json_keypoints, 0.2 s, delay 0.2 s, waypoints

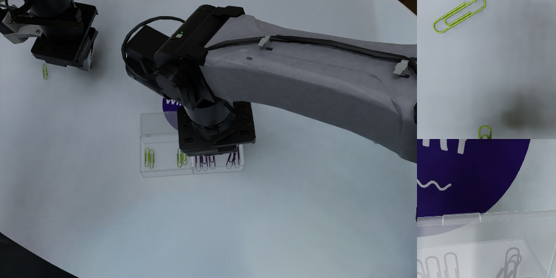R 249 -15 28, -1 -15 -99, 5 -99 15, 0. L 406 213 34, -2 1 -100, 96 -26 -3, 7. Camera 55 18 567, 36 -2 -93, -4 -100 0
{"right": {"points": [250.7, 3.3, 146.8, 248.9, -4.9, 26.7, 249.8, -24.6, 29.7]}, "left": {"points": [408.8, 211.7, 154.3, 418.9, 209.5, 34.0, 393.1, 216.5, 34.7]}}

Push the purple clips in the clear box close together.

{"right": {"points": [250.8, -4.6, 142.9, 249.9, -19.0, 23.4, 250.5, -38.6, 27.4]}, "left": {"points": [404.7, 212.6, 177.0, 414.6, 211.2, 56.9, 393.0, 217.0, 57.1]}}
